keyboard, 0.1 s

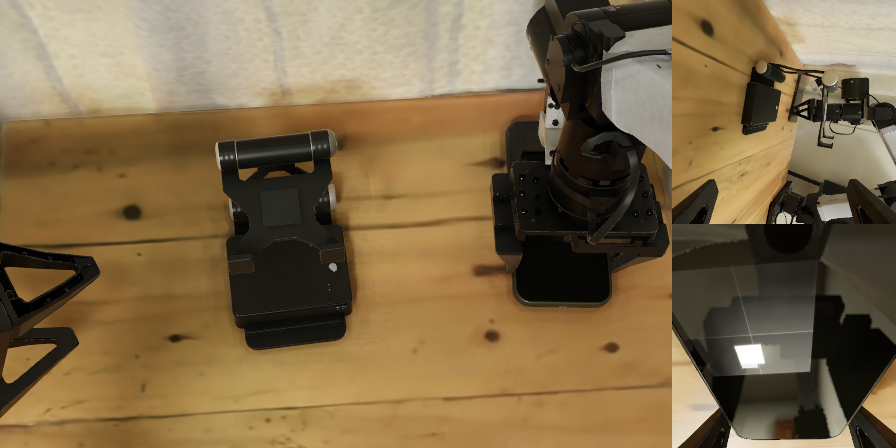R 184 793 302, 0 98 -20, 100 0 -1, 81. L -184 683 224, 79 41 45, 34 -91 23, 93. Camera 807, 0 92 39, 100 0 0

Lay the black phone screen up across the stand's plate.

R> s9 x41
